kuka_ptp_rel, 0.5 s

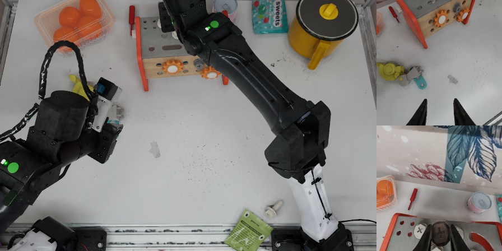R joints 38 133 132 -35 22 15, 542 28 236, 81 16 -56, 18 -98 -1, 22. L joints -29 57 58 -51 1 0, 239 165 228, 54 -33 -78, -51 -86 1, 32. Camera 12 10 876, 33 -1 -94, 0 -100 1

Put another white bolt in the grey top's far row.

R: PTP_REL {A1 0.14, A2 -0.37, A3 -1.12, A4 0.98, A5 0.36, A6 -0.06}
R: GRIP(0.0)
L: GRIP(32.1)
